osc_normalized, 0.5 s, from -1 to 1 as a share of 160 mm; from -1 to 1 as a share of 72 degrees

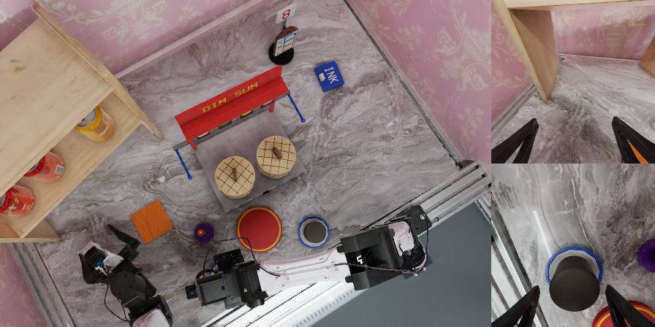R 127 128 46, 7 22 -97, 96 -28 1, 82. L 364 357 96, 92 29 -27, 30 -95 -2, 94. Camera 186 39 1144, 15 -9 -98, -51 -86 0

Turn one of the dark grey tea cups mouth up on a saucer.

[0.003, 0.009, -0.038, 0.004, 0.005, -0.003, 0.11, 0.000, 0.000, 0.000, 0.000, 0.000, 0.000, -1.00]
